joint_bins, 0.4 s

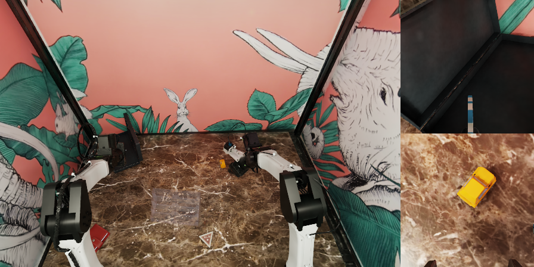R joints 10 119 86 -32 -17 -29, 470 -175 63, 36 35 -86, 68 -73 -2, 55. L joints 4 112 78 -6 -3 -87, 539 347 121, 76 10 -65, 65 -2 76, 2. Camera -91 -18 893, 69 0 -73, -2 -100 -2

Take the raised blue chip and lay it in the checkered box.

126 125 108 159 149 168 154 128 128 129 127 128 129 0
